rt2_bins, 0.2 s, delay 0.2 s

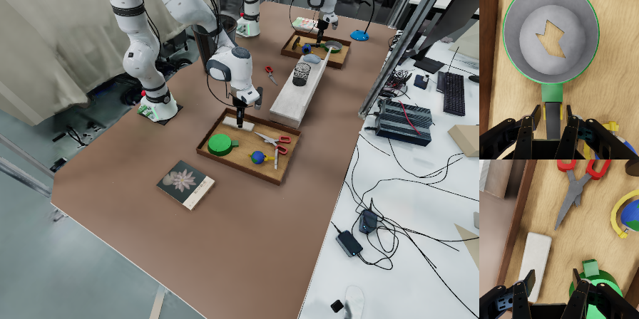R 459 -460 93, 0 0 -100, 40 -92 0, 63. L 537 557 31, 0 0 -100, 25 -97 0, 44. Camera 839 -1129 866, -29 49 -82, 87 49 -1

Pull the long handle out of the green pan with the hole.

0 132 109 129 128 128 138 75 128 128 128 128 128 128 125
